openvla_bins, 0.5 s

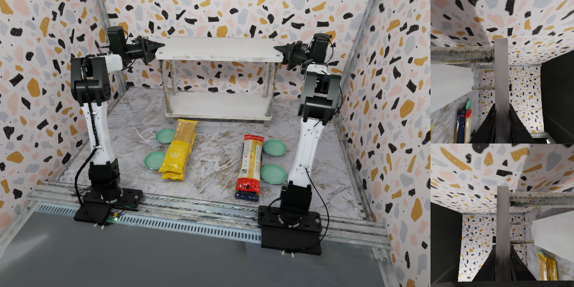R 250 -381 1049, -74 -45 50, 0 74 67, 17. L -220 -401 1072, 92 -27 29, 0 -74 -67, 17. Camera 770, 0 -74 -68

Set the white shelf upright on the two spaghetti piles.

129 121 120 129 128 128 0 127 121 120 129 128 128 0
